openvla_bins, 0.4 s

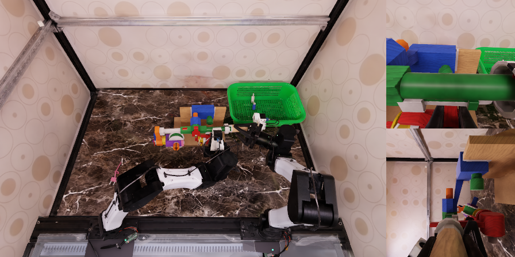R 177 1 827, -89 -38 26, 1 55 84, 29. L 91 28 859, -2 -78 63, 100 -4 -1, 15. Camera 912, 0 -53 -85

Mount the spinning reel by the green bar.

123 129 128 129 128 128 0 128 128 128 128 128 128 0
